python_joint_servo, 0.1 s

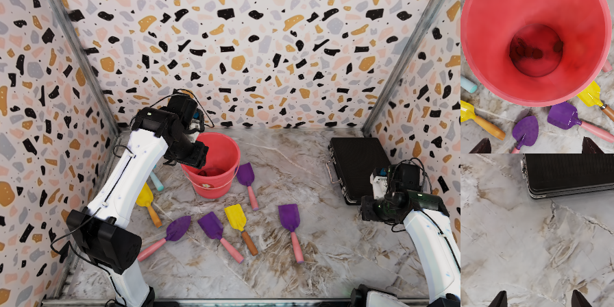R joints -13 65 55 -56 1 -7, 248 -370 162, 41 -11 -91, -14 -99 6, 49. L joints -21 101 114 -82 1 0, 355 169 281, 36 -15 -92, -35 -93 1, 66. Camera -132 58 876, 65 0 -76, 0 -100 0
right.servo_j([-0.230, 1.134, 0.953, -0.976, 0.022, -0.123])
right.gripper.move(0.049)
left.servo_j([-0.365, 1.763, 1.991, -1.434, 0.014, 0.000])
left.gripper.move(0.066)

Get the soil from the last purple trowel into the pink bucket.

right.gripper.move(0.050)
left.servo_j([-0.365, 1.767, 1.995, -1.425, 0.014, 0.010])
